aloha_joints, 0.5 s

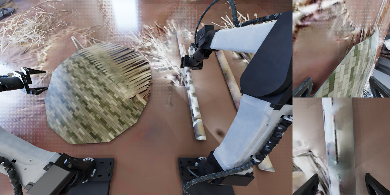R joints -4 132 100 -37 0 2, 522 -269 27, 36 -3 -93, -11 -99 0, 76. L joints 54 147 123 -55 48 -16, 411 579 46, 68 -34 -65, 60 -26 76, 93. Camera 103 -1 451, 44 0 -90, 0 -100 0
[0.942, 2.568, 2.150, -0.964, 0.844, -0.285, 1.00, -0.073, 2.298, 1.749, -0.654, 0.005, 0.033, 0.82]

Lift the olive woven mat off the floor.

[0.928, 2.537, 2.118, -0.960, 0.829, -0.303, 1.00, -0.072, 2.250, 1.920, -0.880, -0.014, 0.056, 1.00]
